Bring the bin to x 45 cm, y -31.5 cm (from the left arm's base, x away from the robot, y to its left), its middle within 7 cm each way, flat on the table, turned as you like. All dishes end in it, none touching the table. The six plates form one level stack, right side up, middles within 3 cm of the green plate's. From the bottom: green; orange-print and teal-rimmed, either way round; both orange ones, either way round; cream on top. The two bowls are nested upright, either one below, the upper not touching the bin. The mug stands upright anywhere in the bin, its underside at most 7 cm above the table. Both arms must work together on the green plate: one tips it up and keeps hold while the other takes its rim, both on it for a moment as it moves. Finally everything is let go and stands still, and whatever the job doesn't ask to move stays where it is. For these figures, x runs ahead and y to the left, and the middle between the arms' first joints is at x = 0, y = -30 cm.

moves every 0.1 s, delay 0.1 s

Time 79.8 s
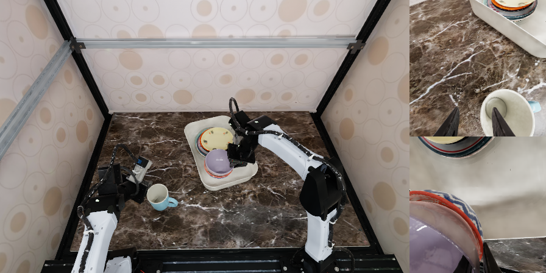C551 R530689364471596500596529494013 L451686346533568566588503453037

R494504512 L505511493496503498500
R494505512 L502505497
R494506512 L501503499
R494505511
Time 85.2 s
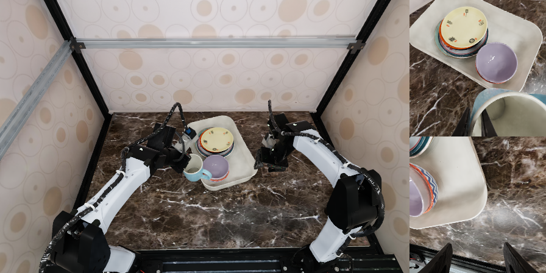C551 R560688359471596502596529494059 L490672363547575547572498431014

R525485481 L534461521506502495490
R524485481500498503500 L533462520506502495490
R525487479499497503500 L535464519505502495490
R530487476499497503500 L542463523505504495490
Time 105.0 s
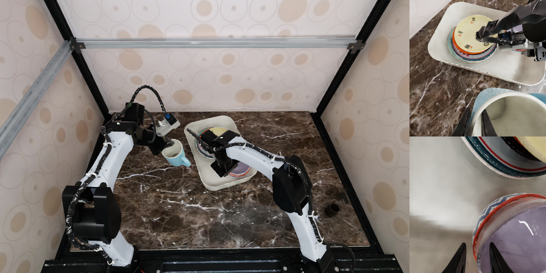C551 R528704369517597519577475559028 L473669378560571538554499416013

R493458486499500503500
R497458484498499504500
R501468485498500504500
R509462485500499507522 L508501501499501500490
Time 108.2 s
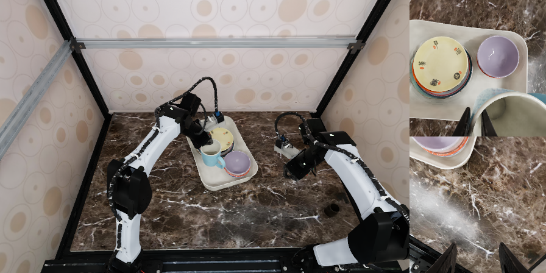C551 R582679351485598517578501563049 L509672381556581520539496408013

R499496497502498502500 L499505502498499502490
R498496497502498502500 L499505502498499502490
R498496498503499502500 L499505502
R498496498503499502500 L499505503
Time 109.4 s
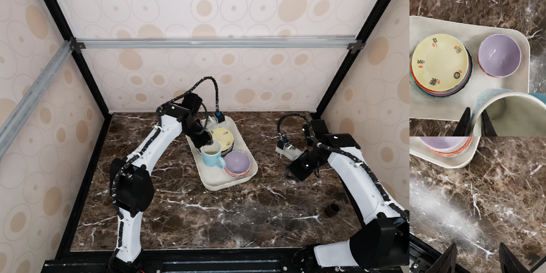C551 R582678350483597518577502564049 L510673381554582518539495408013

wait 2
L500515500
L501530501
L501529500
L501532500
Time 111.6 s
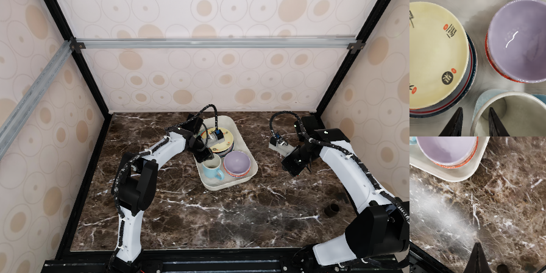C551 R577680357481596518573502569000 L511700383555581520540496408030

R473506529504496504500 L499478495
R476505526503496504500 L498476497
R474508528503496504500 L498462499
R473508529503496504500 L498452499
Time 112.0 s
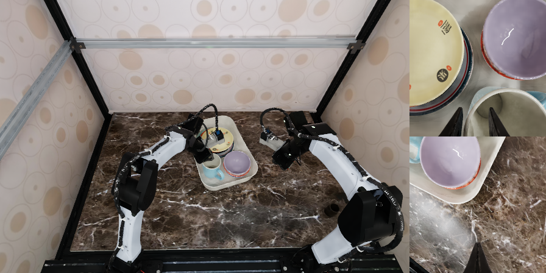C551 R570682364477595520569501572000 L511698382554582518539494408030

R475506526503496504500 L498454498
R473507527503495505500 L487454492501498500520
R472508529502495505500 L476458484500496501520
R474506526502496504500 L475463484500495501511
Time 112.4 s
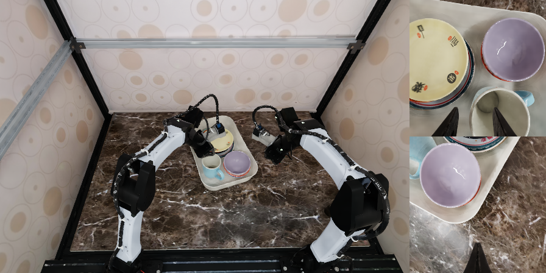C551 R564684372474594521566502575000 L511689382554582519539495408044

R474508524502495504500 L467470483500493500500
R476508520502495503500 L457482482499491501500
R475507523503495504500 L450491479498489502500
R479506519502496503500 L461491485499491501500
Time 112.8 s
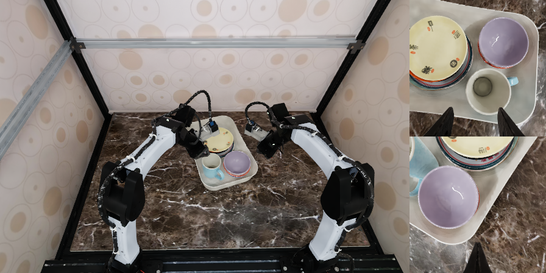C551 R557686380470593521562502578000 L502682377554582521544494410049

R479507519502495503500 L463488485501491501500
R477507520502495503500 L462488485502491501500
R474508523502494503500 L454489482502489501500
R478508518501495503500 L462488489502491501500
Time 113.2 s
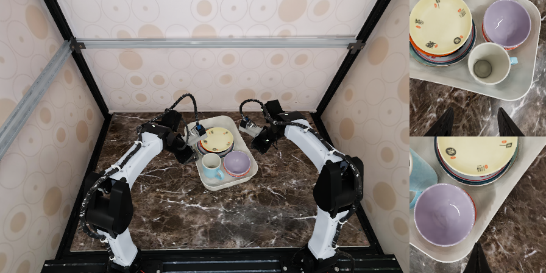C551 R552687386468592522560502580000 L492681371552582524551493414049

R478509517501495503500 L463487489503491501500
R479508516501495503500 L464490488502492501500
R478507518502494503500 L460494483501491501500
R479508515501494503500 L463492485501492501500
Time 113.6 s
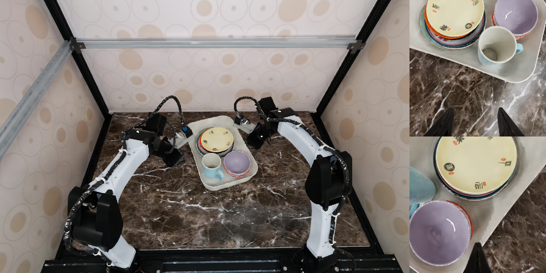C551 R547689392465591523556501583000 L481679367549582530559494420049

R482509511501495503500 L470492486501494501500
R484508508500496502500 L476494487500496501500
R486507507500497502500 L480497487500497501500
R486506507500497502500 L483497488
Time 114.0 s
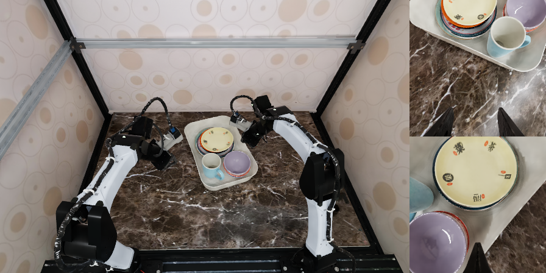C551 R544690396462590523553501585000 L472677365547581535565495424049

R488507504500497501500 L486497489500498501500
R489507503499497501500 L487496490
R489507502 L487496490
R489507503 L486496490499498501500
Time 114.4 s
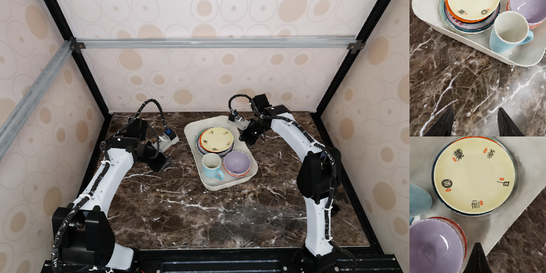C551 R542690398461589524552500585000 L469677363546581536567495426049

R490509501498498501500 L487496490
R492509499498498501500 L491497491
R493509497498498501500 L493498492
R493508497 L495498493
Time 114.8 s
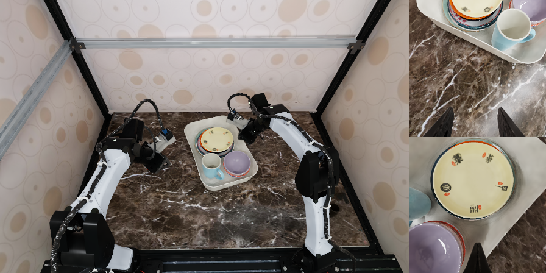C551 R541690399461589524552500586000 L467676362545582536568495427049

R494508497 L495498493
R494508498 L495498493
R494508498 L495498494
R496508498 L496498495
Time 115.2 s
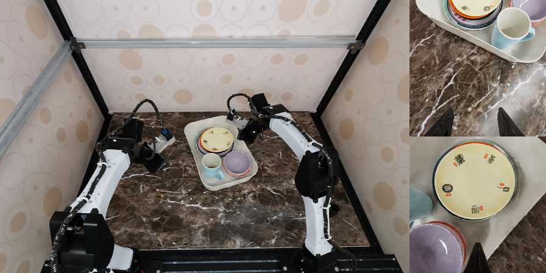C551 R540690399460589523551501586000 L466676362545582536568495427049

R498505499 L498499497
R500503500 L499500498
R501502500
R501502500
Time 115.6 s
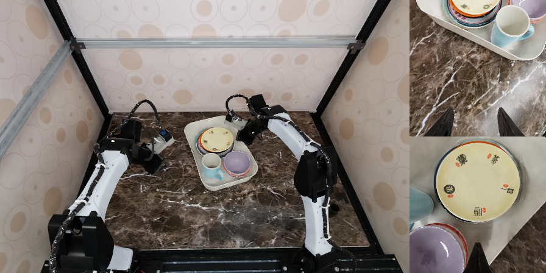C551 R539691399460589522550501587000 L466676360545582536568495427049

hold
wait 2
R500511501
R498520502
R497528502
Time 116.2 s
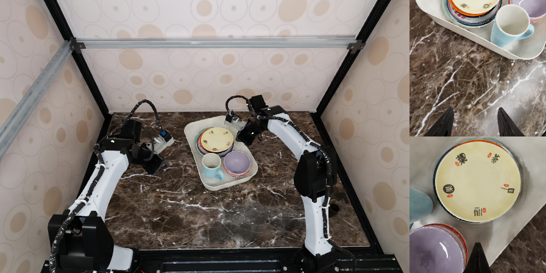C551 R539693398460589522550502587000 L465676360545582536568495427049

R496529504
R493522506
R491515508
R489505509
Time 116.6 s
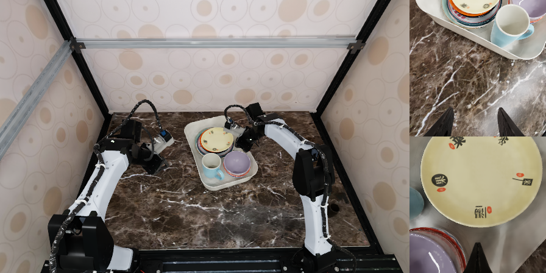C551 R539703398460590520550503587000 L465676360545582536568495427049

R490501508
R490498508
R490495510
R489492512
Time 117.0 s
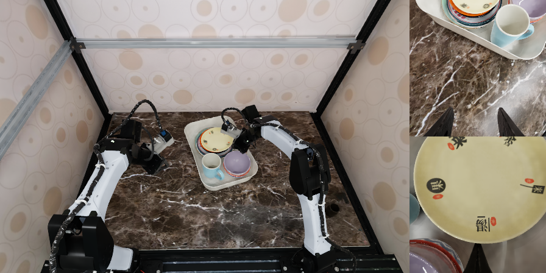C551 R536706399460589519549503587000 L465676360545582536568495427049

R490491510
R494492507
R497493504
R503486501
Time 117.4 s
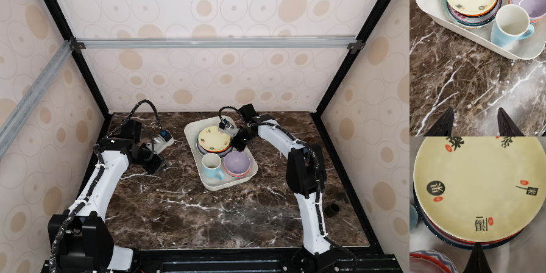C551 R534706401459589521549502587000 L465676360545582536568495427049

R508480498
R511463496
R513446495
R521431490503502500540
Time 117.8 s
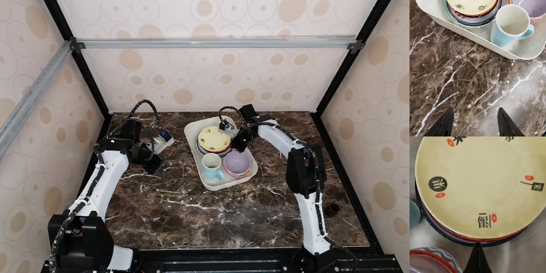C551 R534707400460590518549504587000 L465676360545582536568495427049

R530422484504502500540
R527435484504501500535
R529450479504500501511
R531467474503500501506
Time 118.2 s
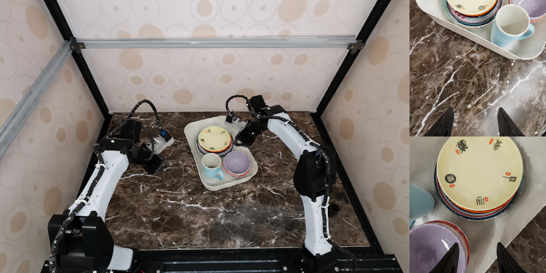C551 R541691397460590520550503586047 L465676360545582536568495427049

R536477467
R530477477
R528473482505499501500
R528474480506499501500
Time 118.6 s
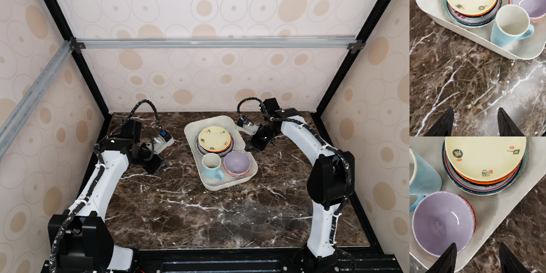C551 R550689389461591517551506586050 L465676360545582536568495427049

R533476473505499501500
R528477478505499501500
R528476480506499501500
R527479477505498501500
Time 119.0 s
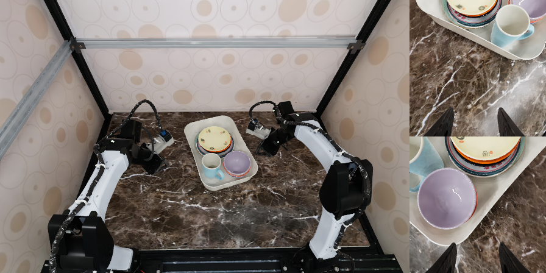C551 R560686382461590519551504586050 L465676360545582536568495427049

R528483473503498501500
R527481476503499501500
R522482478503499501500
R517485479
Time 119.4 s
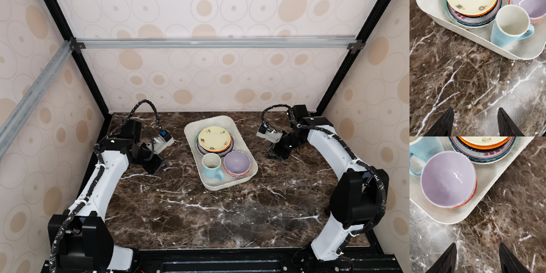C551 R568684377461590521551503586050 L465676360545582536568495427049

R514487480
R511487483
R509487485
R508488485
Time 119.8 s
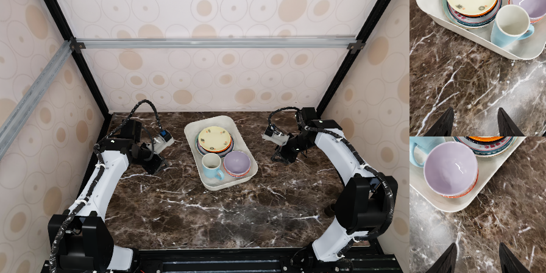C551 R573683373460589521551502586050 L465676360545582536568495427049

R509488485
R509488485
R508488486
R505489487
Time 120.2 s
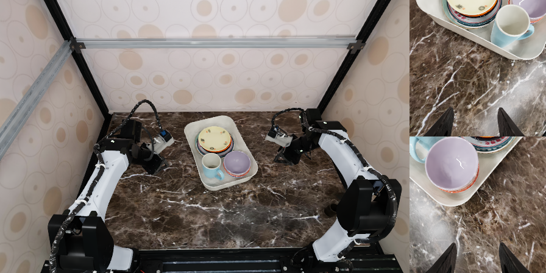C551 R576682371460589522550502586050 L465676360545582536568495427049

R503490488
R502490490
R502489491
R502489491
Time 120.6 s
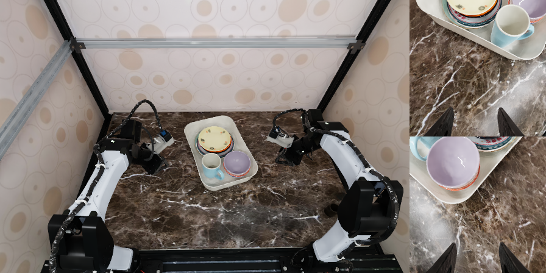C551 R576682370460589521550502587050 L465676360545582536568495427049

R502489491
R501490493
R500494495
R500499498
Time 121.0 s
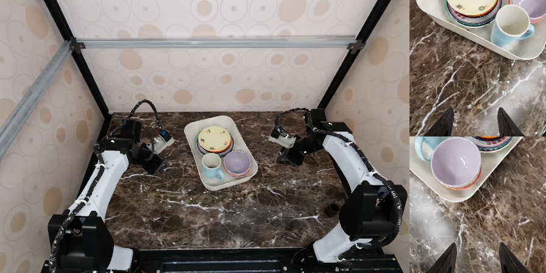C551 R577680368460589522550501587050 L465676360545582536568495427050

hold
hold
hold
hold
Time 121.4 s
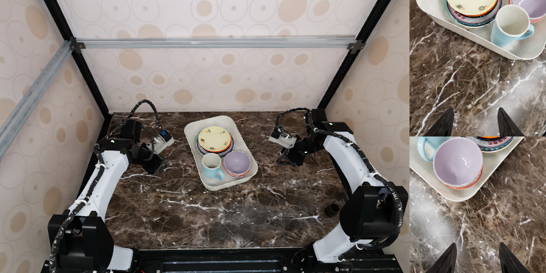C551 R577679368459589522550502587050 L465676360545582536568495427050

hold
hold
hold
hold
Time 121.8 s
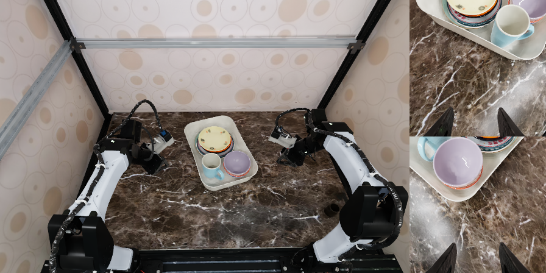C551 R577679368459589522550502587050 L465676360545582536568495427050

hold
hold
hold
hold
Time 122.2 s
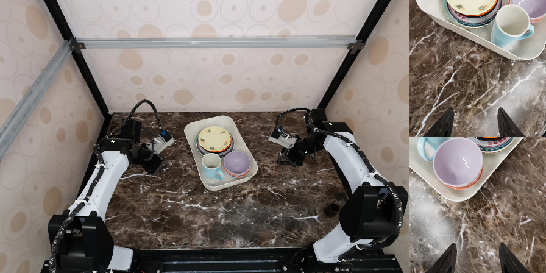C551 R577679368459589522550502587050 L465676360545582536568495427050

hold
hold
hold
hold
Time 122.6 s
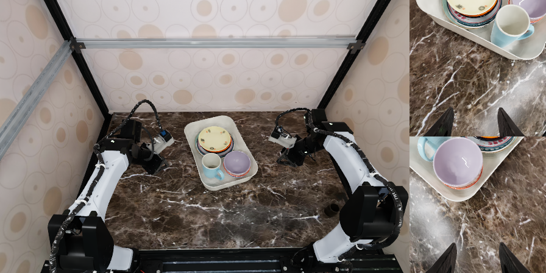C551 R577679368459589522550502587050 L465676360545582536568495427050

done
